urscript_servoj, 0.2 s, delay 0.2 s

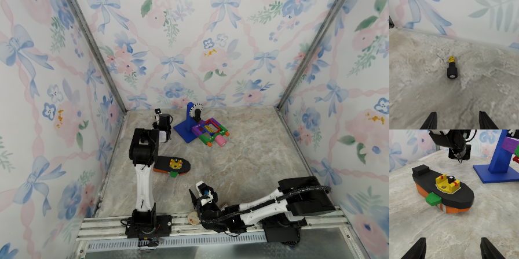R joints 95 102 43 27 63 27, 118 88 128, 85 46 -26, 48 -88 0, 55. L joints -7 131 78 22 -26 -13, 586 305 48, 82 32 -48, 36 -93 -1, 42. Camera -123 113 859, 62 -3 -78, -5 -100 1
servoj([1.6501, 1.7751, 0.7516, 0.4756, 1.0914, 0.4793]) # right
rq_move(104) # right
servoj([-0.1170, 2.2881, 1.3560, 0.3813, -0.4490, -0.2289]) # left
rq_move(140) # left

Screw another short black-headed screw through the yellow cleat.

rq_move(101) # right
servoj([-0.1167, 2.2974, 1.3652, 0.4321, -0.4857, -0.2384]) # left
rq_move(137) # left
